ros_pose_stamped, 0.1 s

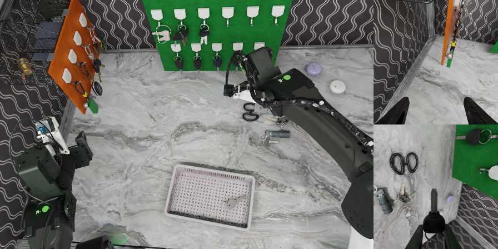R 446 -119 174, 57 -14 -81, 81 -8 58, 25. L 279 399 217, 86 28 -44, 31 -95 0, 68. Camera -3 -1 868, 44 13 -89, 7 -99 -11
right_pose: {position: {x: 0.4461, y: -0.1188, z: 0.1741}, orientation: {x: 0.714, y: 0.629, z: 0.177, w: 0.251}}
right_gripper: {position: 0.0246}
left_pose: {position: {x: 0.2792, y: 0.3988, z: 0.2171}, orientation: {x: -0.838, y: -0.133, z: -0.523, w: 0.081}}
left_gripper: {position: 0.0676}

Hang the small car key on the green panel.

right_pose: {position: {x: 0.4723, y: -0.1060, z: 0.1900}, orientation: {x: 0.570, y: 0.735, z: 0.133, w: 0.343}}
right_gripper: {position: 0.0213}
left_pose: {position: {x: 0.2791, y: 0.3990, z: 0.2169}, orientation: {x: -0.838, y: -0.134, z: -0.523, w: 0.081}}
left_gripper: {position: 0.0673}
